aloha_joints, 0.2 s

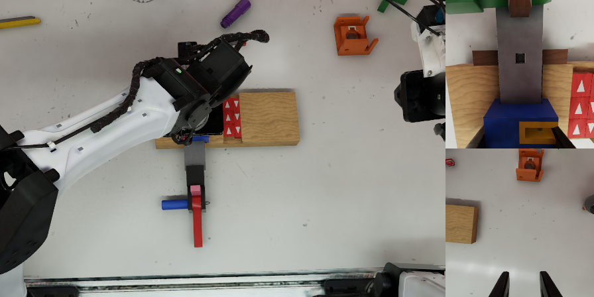R joints -4 74 71 -63 -5 -11, 292 -314 202, 41 6 -91, 13 -99 0, 30. L joints -48 115 86 -50 -11 -47, 309 13 64, 27 -3 -96, 2 -100 3, 52. Camera 0 0 854, 31 -5 -95, -3 -100 4
[-0.831, 2.000, 1.508, -0.868, -0.185, -0.822, 0.57, -0.075, 1.290, 1.233, -1.104, -0.093, -0.194, 0.33]

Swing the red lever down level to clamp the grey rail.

[-0.833, 2.014, 1.488, -0.866, -0.186, -0.824, 0.12, -0.075, 1.290, 1.233, -1.104, -0.093, -0.194, 0.33]
